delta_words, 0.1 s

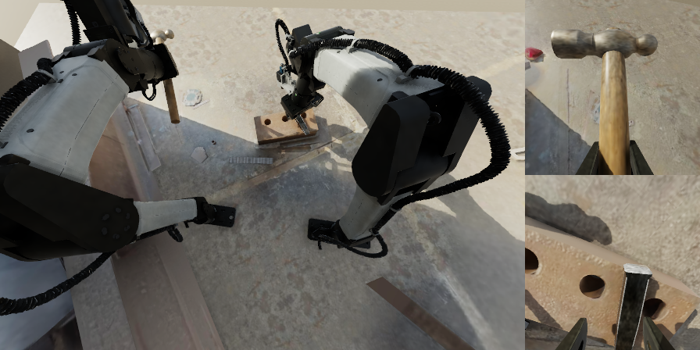R 82 481 325, -7 99 12, 84 0 54, 47. L -309 342 403, -20 65 73, 97 1 26, 24. Camera 565, -6 98 21, 100 6 0

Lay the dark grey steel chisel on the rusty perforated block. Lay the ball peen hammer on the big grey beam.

R left 14 up 30 near 24 ccw 5 tipleft 1 open 1 L left 20 up 18 near 9 tipright 1 close 24
